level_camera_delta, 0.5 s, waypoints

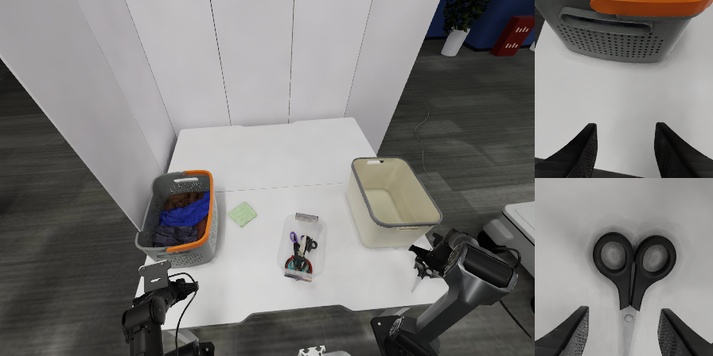R 561 889 356, -1 100 0, 71 0 -70, 48. L -293 721 248, -14 82 55, 97 0 25, 41. Camera 936, -2 73 69, 100 3 0

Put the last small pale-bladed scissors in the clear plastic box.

R501511497499501501499 L500500500500500500501
